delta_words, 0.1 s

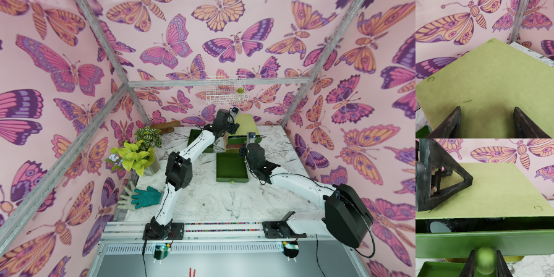R 213 594 452, 0 32 95, 100 0 0, 23. L 160 559 579, 63 44 64, 72 0 -70, 61. Camera 797, -1 77 64, 100 2 0

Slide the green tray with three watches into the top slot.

R left 6 down 5 away 13 ccw 2 close 23 L left 1 down 15 tipnear 2 tipleft 1 close 1
